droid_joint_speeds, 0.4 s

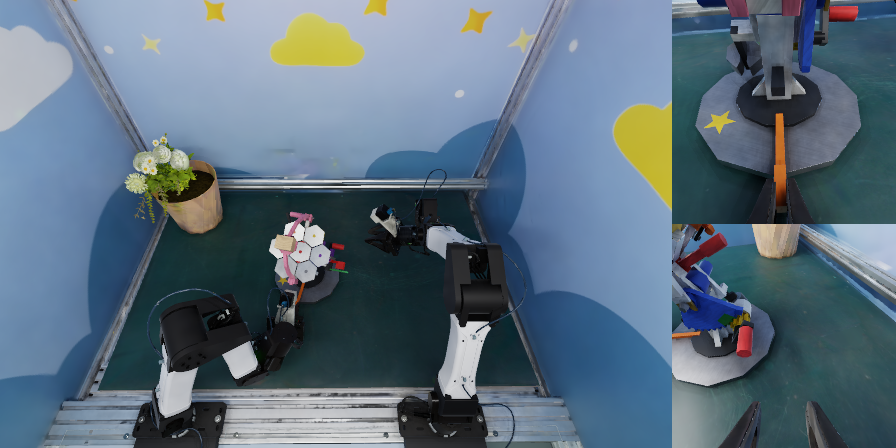R joints 0 117 77 -15 -58 -50, 460 -163 123, 31 85 -43, 94 -35 -1, 30. L joints -59 116 22 66 -43 -20, 279 59 29, 92 -22 -34, -23 -97 0, 8. Camera -122 -54 889, 63 0 -77, 0 -100 0

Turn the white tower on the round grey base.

[0.00, 0.00, 0.00, 0.00, 0.00, 0.00, 0.69, 0.44, 0.08, -0.26, 0.48, 0.79, 0.38, 1.00]
